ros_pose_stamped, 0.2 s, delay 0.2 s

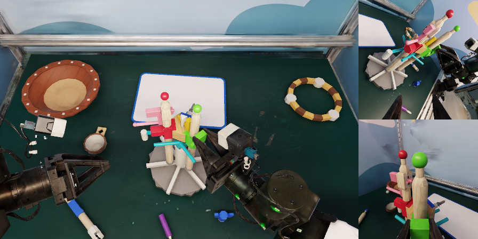R 256 -44 245, 79 61 1, 61 -79 1, 22. L 207 157 231, 44 -86 -25, -52 -47 72, 42. Camera 4 10 703, 54 -1 -84, -1 -100 1
right_pose: {position: {x: 0.2557, y: -0.0436, z: 0.2446}, orientation: {x: -0.664, y: -0.229, z: -0.675, w: 0.227}}
right_gripper: {position: 0.0221}
left_pose: {position: {x: 0.2075, y: 0.1570, z: 0.2313}, orientation: {x: 0.783, y: -0.105, z: 0.349, w: 0.504}}
left_gripper: {position: 0.0424}

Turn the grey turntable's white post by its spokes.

right_pose: {position: {x: 0.2559, y: -0.0434, z: 0.2429}, orientation: {x: -0.665, y: -0.229, z: -0.674, w: 0.226}}
right_gripper: {position: 0.0344}
left_pose: {position: {x: 0.2075, y: 0.1570, z: 0.2314}, orientation: {x: 0.783, y: -0.105, z: 0.349, w: 0.504}}
left_gripper: {position: 0.0426}
